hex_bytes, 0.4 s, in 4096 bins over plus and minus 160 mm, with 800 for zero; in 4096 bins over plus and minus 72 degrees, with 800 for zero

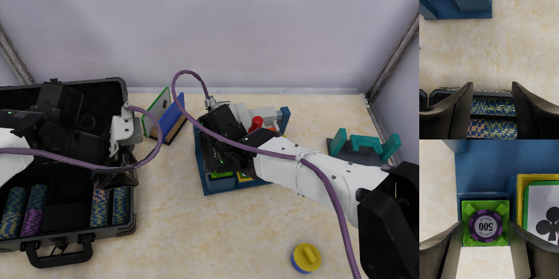R 38 624 405, -12 77 63, 98 0 19, 50. L -152 537 324, 76 63 17, 21 1 -98, 46. Camera 719, 1 79 61, 100 -2 0

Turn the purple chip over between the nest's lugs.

804800802804806811EB18008008008008008007C0
